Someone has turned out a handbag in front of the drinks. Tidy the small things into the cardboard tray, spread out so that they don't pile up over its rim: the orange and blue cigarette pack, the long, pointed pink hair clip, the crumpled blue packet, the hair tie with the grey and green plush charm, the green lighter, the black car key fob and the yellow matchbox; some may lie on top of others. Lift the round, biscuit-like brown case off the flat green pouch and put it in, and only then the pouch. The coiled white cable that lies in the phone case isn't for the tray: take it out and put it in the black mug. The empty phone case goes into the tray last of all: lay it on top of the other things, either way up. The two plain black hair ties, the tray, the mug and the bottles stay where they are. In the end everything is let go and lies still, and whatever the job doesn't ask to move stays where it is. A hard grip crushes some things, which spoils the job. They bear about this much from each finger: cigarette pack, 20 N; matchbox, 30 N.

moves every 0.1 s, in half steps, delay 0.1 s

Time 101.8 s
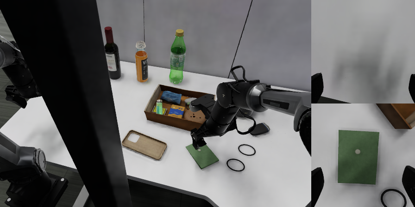C545 R539646355492599513588501548089 L404635381497599517600504494099

R508516479
R508514483
R507508488501502498500
R506508492
R505510496
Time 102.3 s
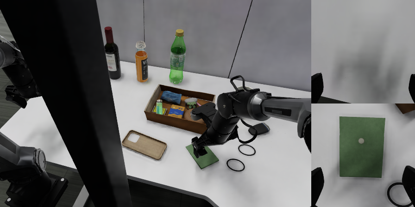C545 R540650351493599513589501546089 L404635381497599517600504494099

R506512498
R506514498
R506510498
R504508499
R504506499
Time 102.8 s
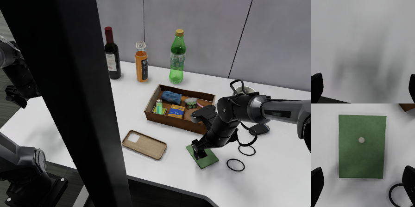C545 R540652350492599514589500546089 L404635381497599517600504494099

R504504499
R506504498
R506504498
R506504498
R504502499
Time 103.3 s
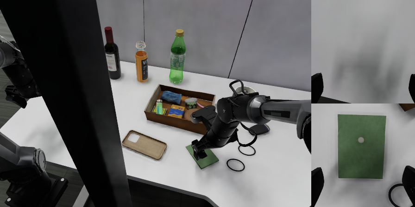C545 R540652350493599514589500546089 L404635381497599517600504494099

hold
hold
hold
R496522501500504500500
R492544500498506499500
R490554503
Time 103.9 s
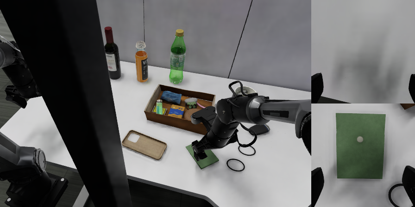C545 R540654350494599514589499545089 L404635381497599517600504494099

R491552505
R492540507
R494532508
R495520506
R497512503
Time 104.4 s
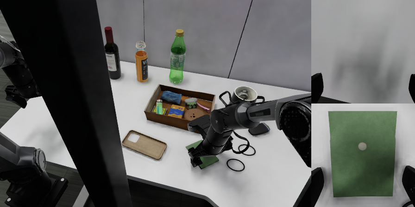C545 R539663351495599513590499543089 L404635381497599517600504494099

R498504501502500501470
R499504502502500501470
R498504501500500500483
R499504498500500500493
R500504500500500500493
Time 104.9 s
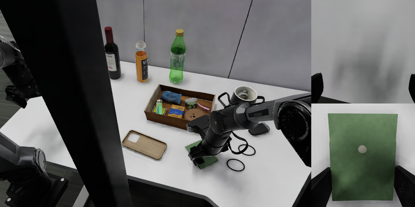C545 R539664351494599514590499544067 L404635381497599517600504494099

R502504499500500500493
R500488500
R501472502
R501446502
R501420502
R500430506
R498454507
R497474505
R497480505
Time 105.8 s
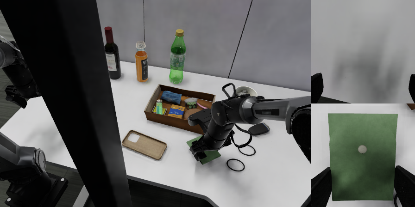C545 R539656351495599512590499544067 L404635381497599517600504494099

R497482505
R498480507
R497484505
R499490502
hold
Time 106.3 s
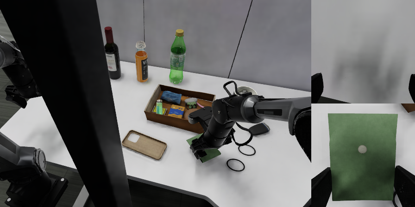C545 R539654351495599514590499544067 L404635381497599517600504494099

hold
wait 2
R498470515500510500490
R496438530501518498490
R494434550501532498490
R495448562500540494490
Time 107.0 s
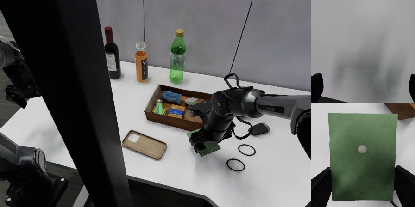C545 R538648355495599515592499538067 L404635381497599517600504494099

R493472569500546494490
R493492571500548492490
R494504573500550492490
R495508574502550491490
R495512574502550493490
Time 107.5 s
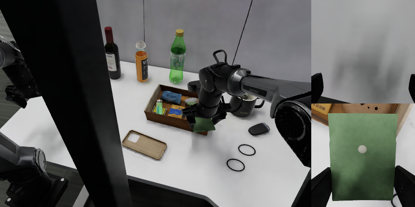C545 R536641370504598517600495507067 L404635381497599517600504494099

R495516574504548493490
R495524570504546493490
R495532562504542493490
R499532546503532495490
R500538527501520496490
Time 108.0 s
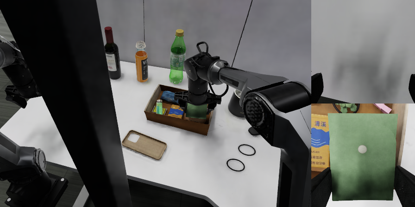C545 R534644385513597519597492475067 L404635381497599517600504494099

R502538514501512496490
R502540508499506496490
R502536508
R500530508501502498490
R500528506
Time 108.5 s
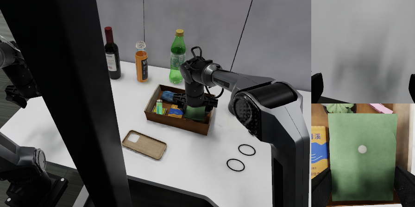C545 R534649388516597518594490468067 L404635381497599517600504494099

R502528506
R501530502
R502534499
R501528498498498499514
R501522498498498499513
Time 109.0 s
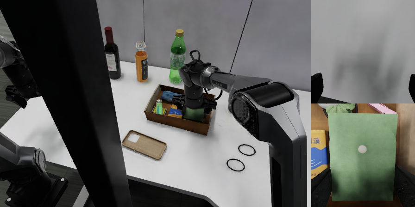C545 R534652389516597519594491467069 L404635381497599517600504494099

R501518498499498498509
R501516498
R501516498
R501512498
R501508498
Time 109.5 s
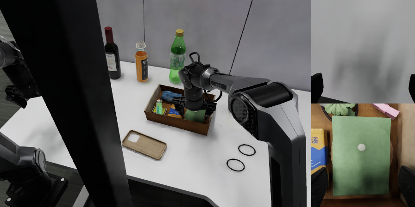C545 R534654389516597519594491467079 L404635381497599517600504494099

R500504500
hold
hold
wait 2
R510462497499504498500
R517426495501508498500
